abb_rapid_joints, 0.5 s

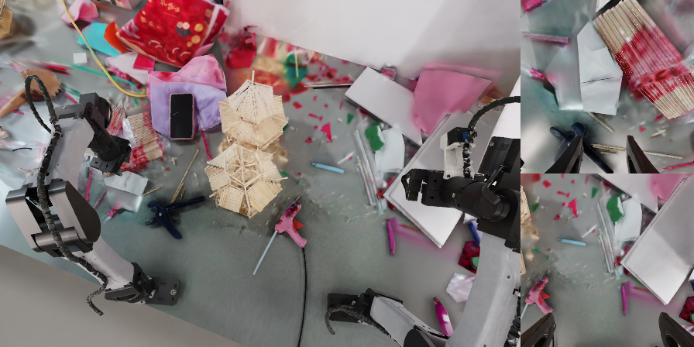R joints -12 77 99 -83 -7 -11, 279 -350 325, 49 1 -87, 1 -100 -1, 93. L joints 16 111 90 -74 -3 -61, 328 414 108, -10 3 -100, 97 -22 -10, 41. Camera 59 -3 900, 34 1 -94, 8 -100 2
T_ROB_R: MoveAbsJ [-12.4,76.9,99.3,-83.4,-6.9,-10.9], vmax, fine, tool0;
T_ROB_R: g_MoveTo 93.2;
T_ROB_L: MoveAbsJ [16.2,110.6,90.4,-74.5,-2.9,-61.2], vmax, fine, tool0;
T_ROB_L: g_MoveTo 41.1;

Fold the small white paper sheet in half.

T_ROB_L: MoveAbsJ [16.4,111.4,90.2,-73.4,-2.2,-61.0], vmax, fine, tool0;
T_ROB_L: g_MoveTo 42.2;
